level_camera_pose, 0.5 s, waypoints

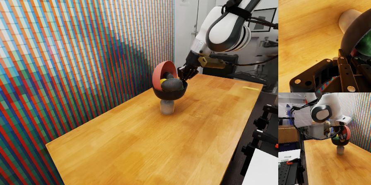R 193 278 647, -38 91 16, -84 -27 -47, 6. Camera 424, -4 44 90, 100 8 0
R548570412462591516416473453006

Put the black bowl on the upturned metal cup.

R548574412462591517416473453000
